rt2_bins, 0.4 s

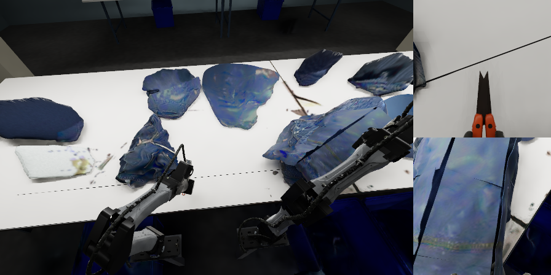R 189 -592 353, 44 -58 -68, -80 -60 0, 46. L 249 91 56, 42 -14 -90, -33 -94 -1, 17. Camera -123 9 882, 62 -4 -78, -9 -100 -2

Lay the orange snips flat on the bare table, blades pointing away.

0 128 128 128 128 128 128 127 144 95 129 129 127 153 218
